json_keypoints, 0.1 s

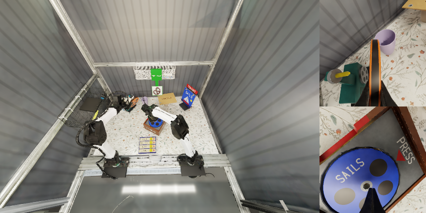R 344 -17 116, 30 -12 -94, 37 -90 23, 0. L 501 230 194, 76 -34 -55, -58 -75 -33, 14. Camera -135 -67 901, 63 1 -78, -2 -100 -2
{"right": {"points": [307.5, -2.8, 229.4, 340.3, -8.4, 113.7, 347.7, -26.4, 118.4]}, "left": {"points": [410.2, 270.6, 260.5, 491.5, 216.9, 188.6, 511.1, 242.2, 199.8]}}

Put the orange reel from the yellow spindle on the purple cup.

{"right": {"points": [307.6, -2.8, 229.6, 340.4, -8.3, 113.8, 347.8, -26.3, 118.5]}, "left": {"points": [402.8, 254.2, 260.0, 503.2, 212.7, 208.0, 512.7, 225.5, 220.0]}}
